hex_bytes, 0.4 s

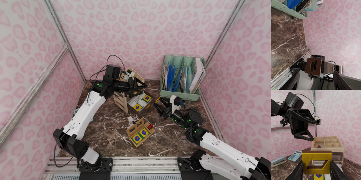R 121 544 367, -76 -19 62, 62 6 78, 49. L 33 496 417, 93 35 13, 36 -93 -7, 62. Camera 887, -1 77 64, 100 1 0

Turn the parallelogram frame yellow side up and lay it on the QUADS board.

5C083B75F75F57C86298A79376771F9AF9B17BE57D
